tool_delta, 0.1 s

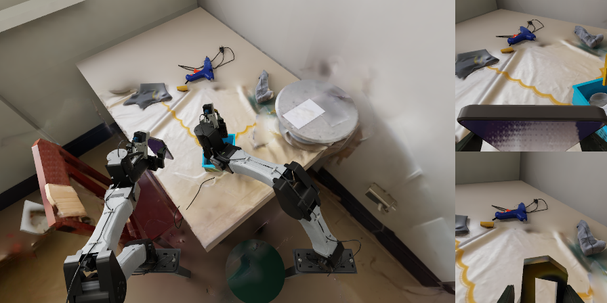R -72 732 581, -2 21 98, 99 -12 4, 41. L -286 743 464, 25 31 92, 96 3 -27, 85. Camera 960, -2 86 50, 100 3 0

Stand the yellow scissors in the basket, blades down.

R491480508496512488479 L500500500500500500485
